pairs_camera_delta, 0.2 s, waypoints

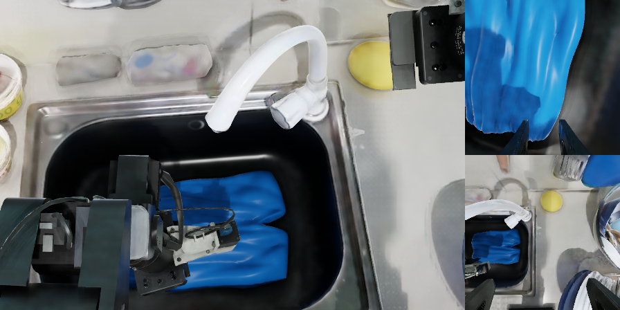R 208 -99 622, -3 -3 100, 100 -8 3, 92. L -87 154 918, 19 29 94, 24 91 -33, 33. Camera 971, 0 -45 -89

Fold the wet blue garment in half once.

L: position x=+12 y=+12 z=+10 rotation rx=-0.6 ry=+1.6 rz=+1.6 grip=-1
